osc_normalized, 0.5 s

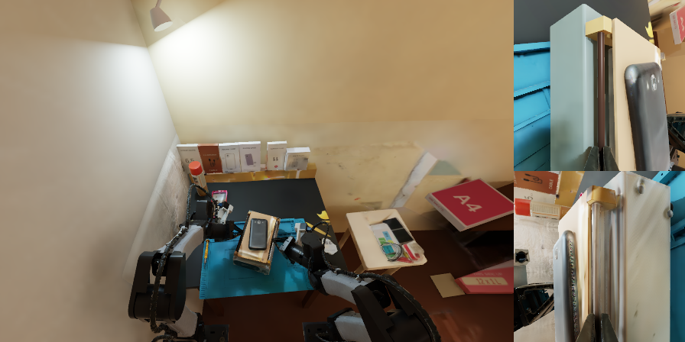R 293 -50 102, 64 65 -40, -12 -43 -89, 7. L 331 90 108, 26 -73 -63, -20 -68 71, 5. Camera -83 23 899, 69 -1 -73, -2 -100 -1

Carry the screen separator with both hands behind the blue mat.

[0.033, 0.001, 0.045, -0.046, 0.034, 0.003, 1.00, 0.029, 0.008, 0.020, -0.041, 0.048, 0.000, 1.00]
